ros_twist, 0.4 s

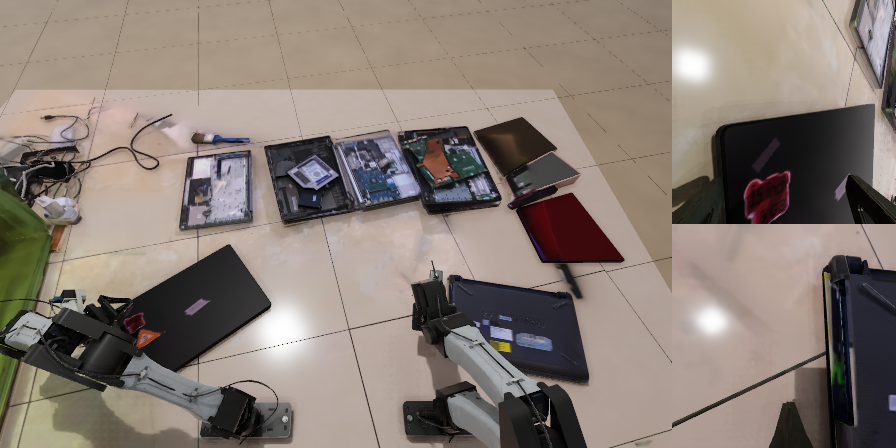R 242 -231 51, 50 -25 -83, -18 -97 18, 0. L 242 583 56, 66 -32 -68, 42 -59 69, 86. Camera -99 30 948, 57 -1 -82, -1 -100 0

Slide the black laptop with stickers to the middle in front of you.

right_twist: {linear: {x: 0.000, y: 0.000, z: 0.000}, angular: {x: 0.00, y: 0.00, z: 0.00}}
right_gripper: {position: 0.000}
left_twist: {linear: {x: 0.033, y: -0.030, z: 0.001}, angular: {x: -0.04, y: -0.03, z: -0.06}}
left_gripper: {position: 0.086}
